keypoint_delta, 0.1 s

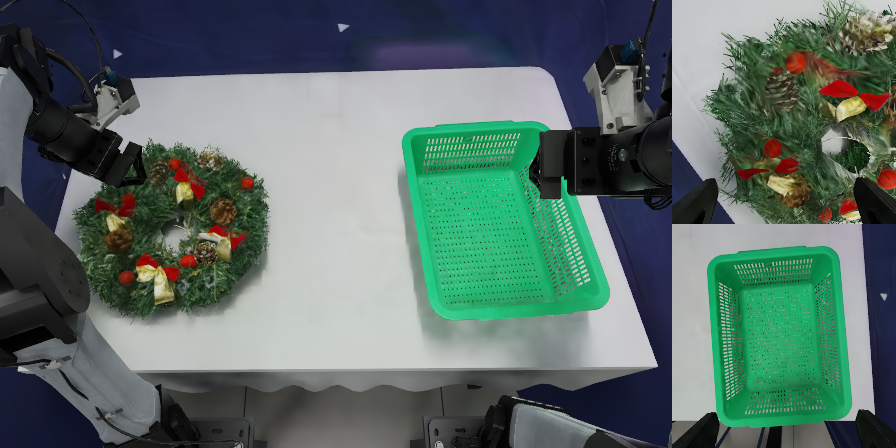R 274 441 284, -2 90 44, 100 2 1, 92. L -341 591 390, 13 98 17, 91 -5 -42, 92. Camera 747, 0 90 44, 100 0 0

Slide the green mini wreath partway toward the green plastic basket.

L489541517492505487505498512
